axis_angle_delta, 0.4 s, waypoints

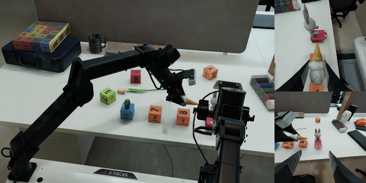R 213 -317 196, 88 -6 -47, -7 -100 -1, 74. L 332 -202 119, -3 -64 -77, -100 3 1, 36. Camera -461 -166 762, 78 14 -61, 17 -98 0

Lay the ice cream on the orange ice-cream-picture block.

right position: 0.0 0.0 0.0; gripper: 7.5
left position: 0.8 -1.0 -4.6; rotation: 0.11 -0.26 0.96 2.3; gripper: 1.9
